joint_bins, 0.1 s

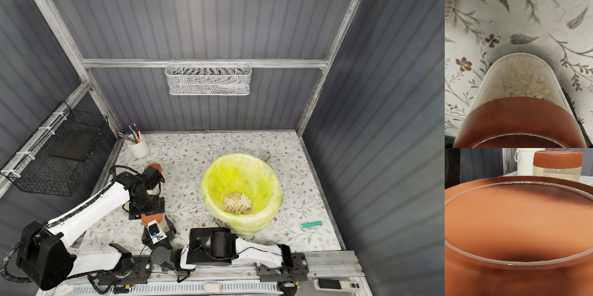R joints 88 145 72 68 60 4, 161 212 45, 88 46 -6, 46 -89 0, 84. L joints -29 74 55 -72 -1 -41, 174 217 113, -1 2 -100, 22 -97 -2, 85. Camera -130 -71 883, 65 -1 -76, -2 -100 0

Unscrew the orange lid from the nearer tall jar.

128 128 128 128 128 128 192 129 128 128 128 128 105 191
